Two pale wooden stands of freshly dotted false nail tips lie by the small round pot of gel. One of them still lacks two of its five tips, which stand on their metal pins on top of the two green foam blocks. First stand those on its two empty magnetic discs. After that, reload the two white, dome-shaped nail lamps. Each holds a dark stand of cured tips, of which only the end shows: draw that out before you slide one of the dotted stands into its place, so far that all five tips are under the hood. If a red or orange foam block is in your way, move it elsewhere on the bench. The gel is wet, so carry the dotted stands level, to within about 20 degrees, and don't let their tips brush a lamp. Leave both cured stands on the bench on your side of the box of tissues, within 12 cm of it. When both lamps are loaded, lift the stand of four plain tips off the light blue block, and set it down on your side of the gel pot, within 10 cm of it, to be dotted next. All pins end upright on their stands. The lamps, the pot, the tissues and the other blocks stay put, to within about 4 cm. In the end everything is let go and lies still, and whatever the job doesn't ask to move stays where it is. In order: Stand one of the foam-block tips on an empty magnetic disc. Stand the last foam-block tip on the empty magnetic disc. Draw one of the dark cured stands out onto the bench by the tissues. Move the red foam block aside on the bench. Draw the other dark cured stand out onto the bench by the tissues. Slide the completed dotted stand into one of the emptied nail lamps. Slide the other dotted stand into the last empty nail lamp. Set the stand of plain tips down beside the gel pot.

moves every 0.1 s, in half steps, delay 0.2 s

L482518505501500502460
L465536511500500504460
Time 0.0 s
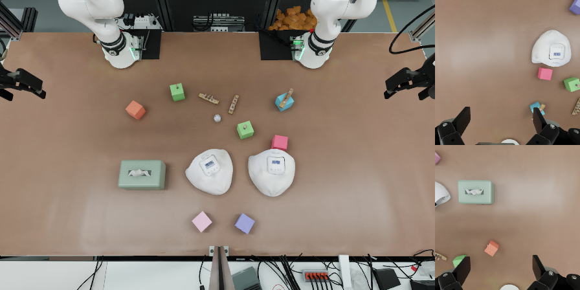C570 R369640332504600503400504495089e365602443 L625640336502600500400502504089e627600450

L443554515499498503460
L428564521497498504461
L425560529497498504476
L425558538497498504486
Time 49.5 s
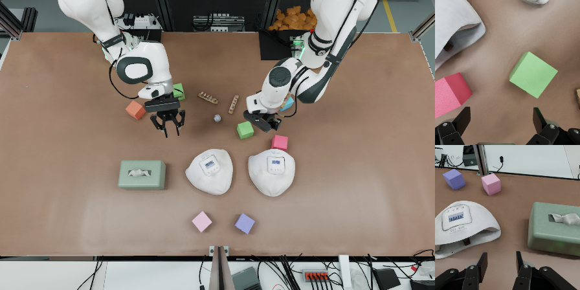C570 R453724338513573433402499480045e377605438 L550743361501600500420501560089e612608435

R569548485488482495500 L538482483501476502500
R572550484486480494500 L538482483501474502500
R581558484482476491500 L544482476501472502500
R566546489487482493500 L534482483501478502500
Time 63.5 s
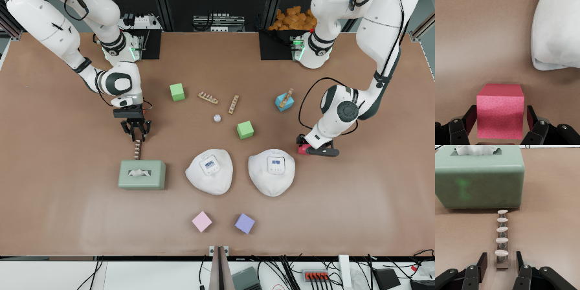C570 R402762345501568427400500499046e353615420 L604757340500600500401500511074e625612425

L504498500
R502474508 L506476504
R502448517 L505456506
R519434533503490501500 L498432514497498499500
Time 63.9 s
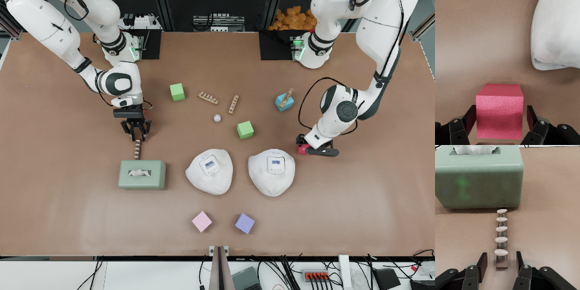C570 R402762346500569427400500500046e353615420 L604757340500600500401500511074e625612426

R527422545506482504500 L492418524496496500500
R523426549505482506500 L488422533496494500500
R530444554506478508500e552448586 L474440542490488503500
R538462557507474510500e542462566 L464458545486484503500
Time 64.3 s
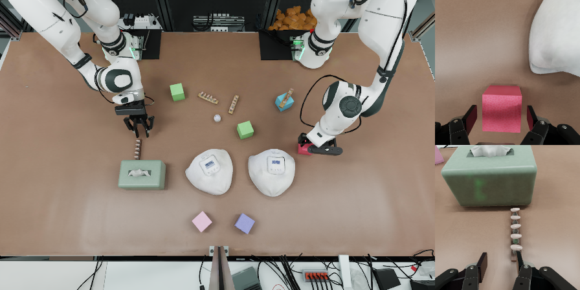C570 R409757350506572431400504495046e356611425 L604749338501600496401501511074e624609430

R540478558510472511500 L459474543482482505500
R545488558513470512500 L457482540479482504500
R549490556514468511500 L460484536476482501500
R551490553513468512500 L464484531478484500500
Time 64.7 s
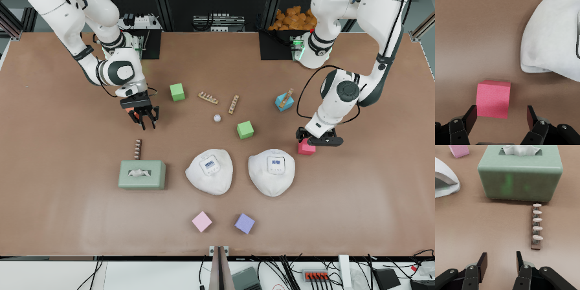C570 R418753359514576437402504482046e361606432 L599742341500599488400501503074e623605438

R559486551510466511500 L463486528476486501500
R565482550507464510500 L463486525475488499500
R568482551505462509500 L466488522475488499500
R569480552503462510500 L463492519473490500500
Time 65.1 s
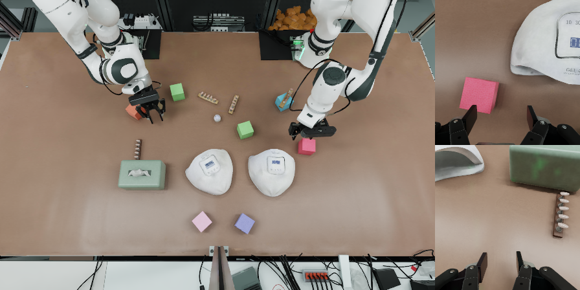C570 R427753369521582447405503468046e363606433 L591741343502597475400501495074e621603442

R567482553500462509500 L460496514472494498500
R566482554499462507500 L460500509472496498500
R566480556496460506500 L458508501473502500500
R565480557496460504500 L456514493473506500500
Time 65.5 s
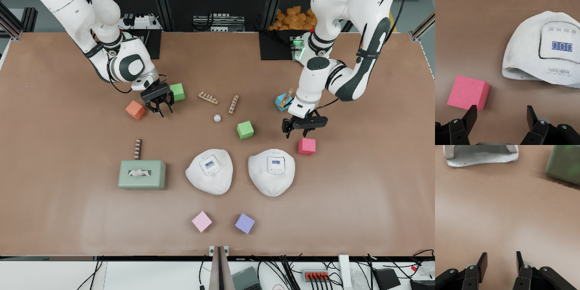C570 R438753379528585455412503452046e366606433 L585740345505592461400501490074e620603444

R565482557494460505500 L454518481475508499500
R564482560493458504500 L451530473476512501500
R564484560492458502500 L452538466477514498500
R562484561491458500500 L454544463479514497500
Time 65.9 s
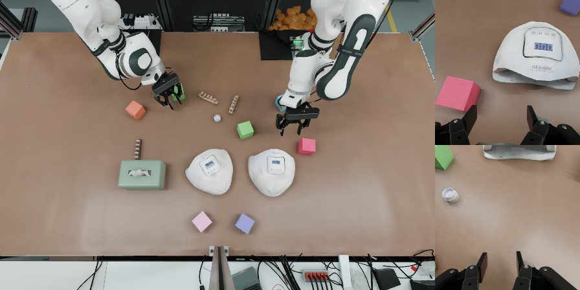C570 R448751389535585461422503437046e368606433 L579740347503585447400500494074e618603443

R562486561490456498500 L453548461479514497500
R562488561491456496500e497508481 L451550460477516498500
R558490558493460495500e494512474 L452548464478516500500
R547494544496468496500 L459540472484512499500
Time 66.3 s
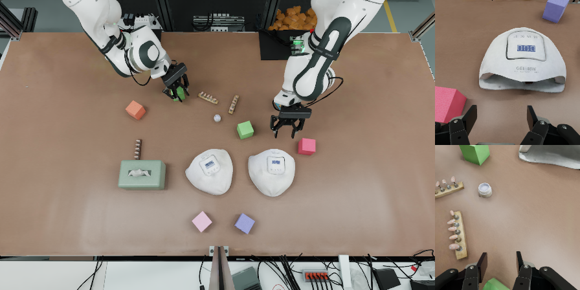C570 R458750399542584465434501425046e371605434 L573745344498577437400499502074e615606438

R541500533496472496500 L466542472488508499500
R537506524494474496500 L474540471491506500500
R537506520494476496500 L478542471491504500500
R535508516494478496500 L480542474494504501500
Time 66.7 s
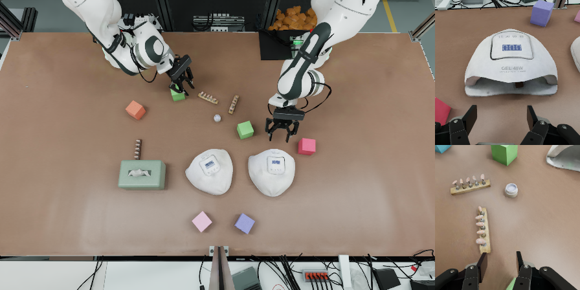C570 R464749408547583470445502417046e371606433 L568749341494572430400500508074e611609433

R530508510494482496500e491524455 L482540478
R527506504494484496500e490524458 L483536479496502500500e505528457
R523506502496484496500 L486532480e511526459
R522506504496484497500 L488530481496502500500
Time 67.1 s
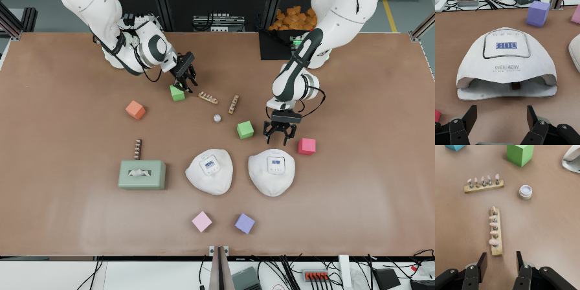C570 R468750412550582473451501413046e372608429 L566753339492569428401500511074e610612429

R522506504496486497500 L493530481
R521506501495486498500 L495528482
R516504496495490498500 L495522485
R512502492495490498500 L494518488
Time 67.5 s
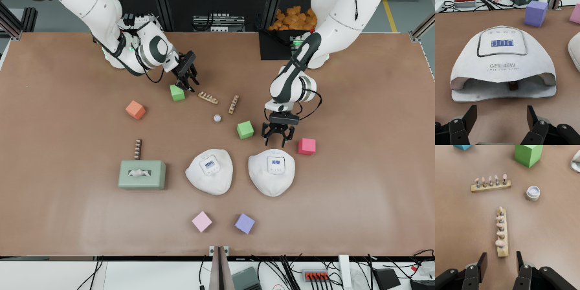C570 R470750414552582475455502411046e371610426 L565756338492568427401500512074e611614426

R508502489495492498500 L495514489
R507502487495492498500 L495514491
R505502488495492498500 L495514491
R506502490496494497500 L496514493
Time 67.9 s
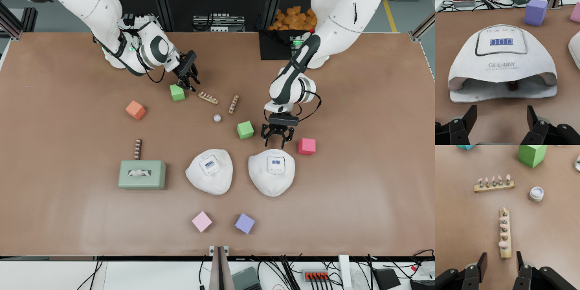C570 R471751414552582476456502410046e371611425 L564757337492568427401500512074e610614425

R506502495 L497512495e512510483
R504500498 L500506496e510506488
L502502499
hold
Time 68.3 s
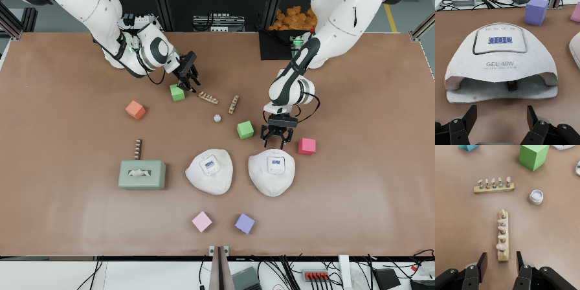C570 R472751413553581476458501409046e371611423 L564758336491568427401499511074e611616423

L501496502
L499496503
L499496503
L501496502
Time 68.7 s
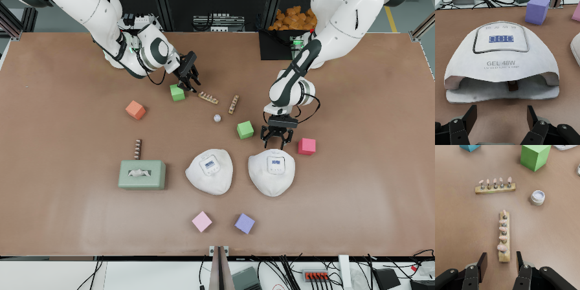C570 R472751413554581477459501409046e370612422 L564759336491568427401500511074e612616422

L501496502
L501496502
L501496502
L501496502
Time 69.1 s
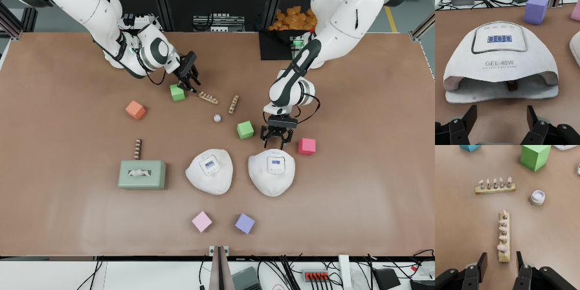C570 R472751413554581477459501409046e370612422 L564759336491568427401500512074e612616422

R501512497 L487496505496488500472
R503524496 L473494505489476501472
R504536496 L462498497487468500474
R509546500 L457506490487464500490
R513548504 L472516476493474499500
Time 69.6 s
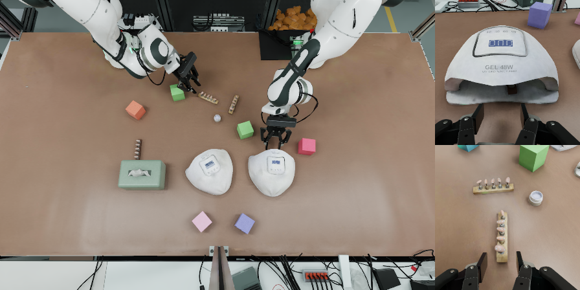C570 R472752412554581475458499409046e371613422 L562757335496565424400500505051e610616422

R516546505 L486524460497484499500
R514538506 L501526457500490500500e502534459
R513534507e491546446 L509526455502492499500e509532460
R510528506e487542453 L510526461502494499500
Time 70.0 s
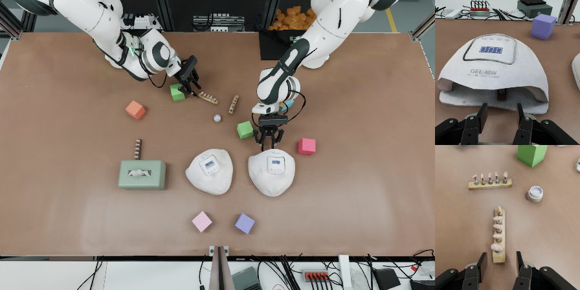C570 R472757411553581474458499409046e372616418 L557756332504561421400499494046e606618422

R508526507 L506524468
R505524506 L502522472
R503520505 L497518481
R503520505 L495520482
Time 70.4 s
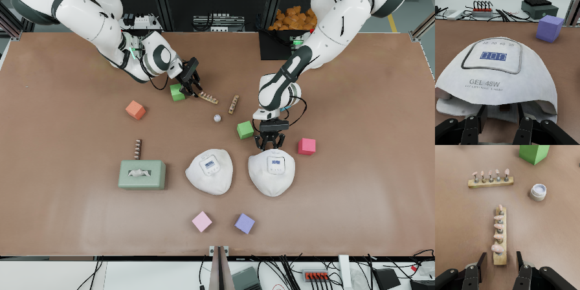C570 R474759411554580475458499409046e371620413 L559758327506561421400500492046e607621418

R503522505 L498522483
R503524505 L499524480
R504522507 L500524482
R504520507e490530471 L499522485
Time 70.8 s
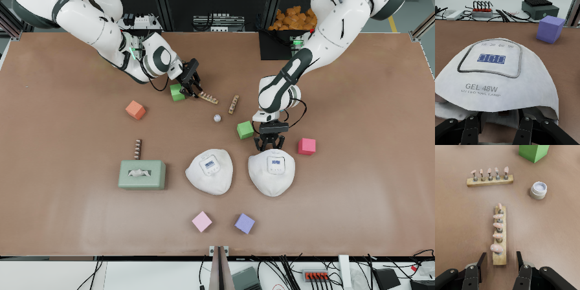C570 R474761411554580475458500409046e371621411 L559758325507560421400500491046e607622417

R505516509e492526475 L499520489
R505514509 L498518492
R502512508 L499516494
R501510506 L499516494
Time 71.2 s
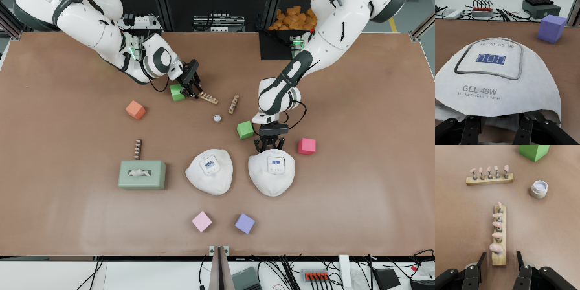C570 R474762411554580475458499409046e370623410 L559759324507561421400500491046e607623416

R500510504 L499514494
R499508503 L500512496
R498506501 L498506496
hold
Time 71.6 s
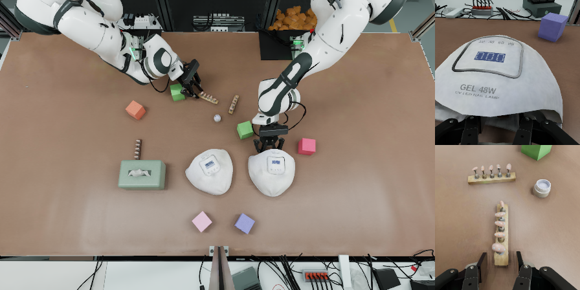C570 R474763412554581476459500409046e370624408 L559761323507561421400500491046e607624415

hold
L498496501
L499496503
L499496503
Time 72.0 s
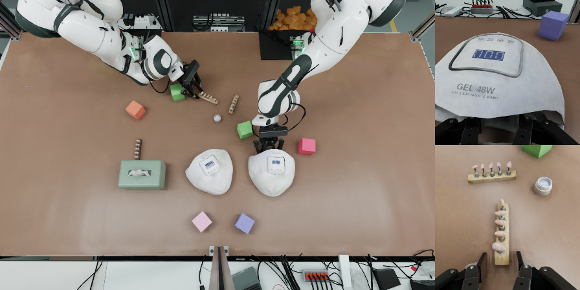C570 R474764412554581477459501409046e369626407 L559762323507561421400500491046e607625414

L499496503
L499496503
L499496503
L499496503
L499496503
L502498504
L502498504e510498497
L502498504
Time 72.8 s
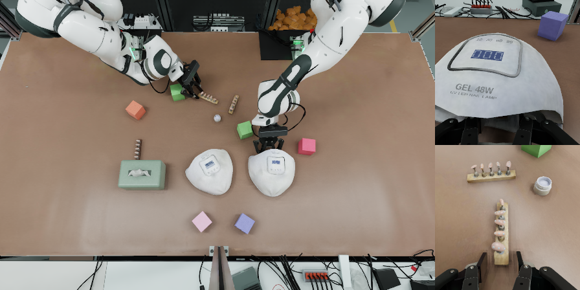C570 R474764412554581476459501409046e369626407 L558762323507561421400500491046e607625414

L504498503
L507500501
L506500504
L504500504
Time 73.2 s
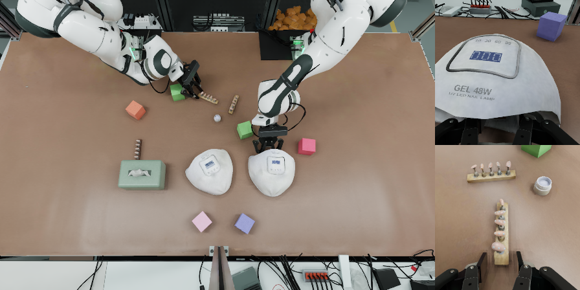C570 R474764412554581476459501409046e369626407 L558761323506561421400499491046e608625414

hold
hold
hold
L501496497
